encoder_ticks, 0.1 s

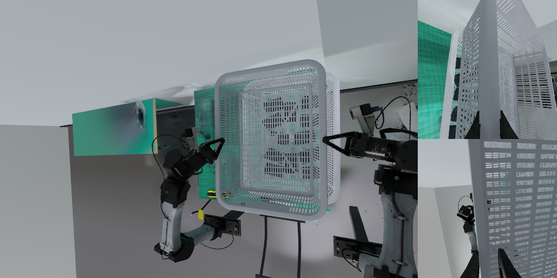R joints -7 107 82 21 -86 90, 448 -199 314, 20 98 0, -6 1 -100, 23. L joints -12 99 104 -44 26 -40, 451 142 316, 60 -57 -56, 0 -70 71, 18. Camera 469 -217 1038, -1 49 -87, -3 -87 -49
1966,3263,2983,2286,1074,3071,23,1916,3176,3236,1550,2342,1590,18

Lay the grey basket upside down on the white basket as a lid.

1966,3263,2981,2333,1074,3081,22,1916,3176,3236,1550,2342,1589,0
